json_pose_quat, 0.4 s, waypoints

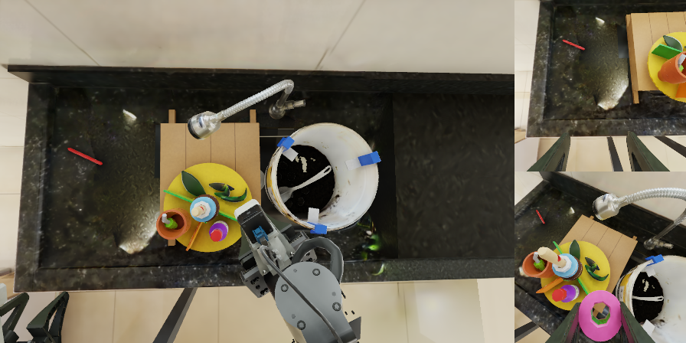R 405 -35 288, 58 36 -73, 52 -85 -1, 39. L 288 309 262, 57 -1 -82, -1 -100 0, 60. Camera 459 -10 692, 8 -7 -99, -1 -100 6
{"right": {"position": [0.405, -0.035, 0.288], "rotation": [0.102, -0.896, -0.250, -0.353], "gripper": 0.039}, "left": {"position": [0.288, 0.309, 0.262], "rotation": [0.001, 0.955, -0.007, 0.298], "gripper": 0.060}}

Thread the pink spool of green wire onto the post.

{"right": {"position": [0.417, 0.041, 0.321], "rotation": [0.098, -0.895, -0.240, -0.363], "gripper": 0.000}, "left": {"position": [0.289, 0.309, 0.262], "rotation": [0.002, 0.955, -0.007, 0.298]}}
